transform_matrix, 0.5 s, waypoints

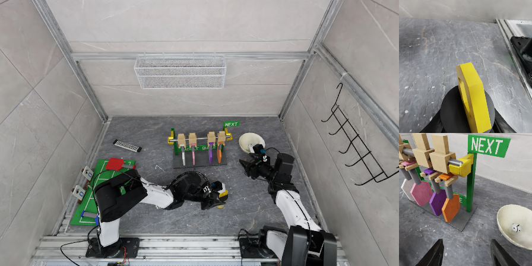R 324 -252 168, 77 54 -34, 58 -81 1, 58. L 183 -139 68, 4 -91 -41, -100 -5 3, 42. Camera -128 -44 890, 64 0 -77, 0 -100 0
right matrix: 0.273 0.581 0.767 0.324 0.209 -0.814 0.542 -0.252 0.939 0.013 -0.343 0.168; gripper: 0.058
left matrix: 0.051 -0.998 0.036 0.183 -0.409 -0.053 -0.911 -0.139 0.911 0.032 -0.411 0.068; gripper: 0.042

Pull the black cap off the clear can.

right matrix: 0.275 0.576 0.770 0.323 0.207 -0.818 0.537 -0.252 0.939 0.012 -0.344 0.167; gripper: 0.059
left matrix: 0.263 -0.697 0.667 0.234 -0.252 -0.717 -0.650 -0.068 0.931 0.003 -0.364 0.089; gripper: 0.000
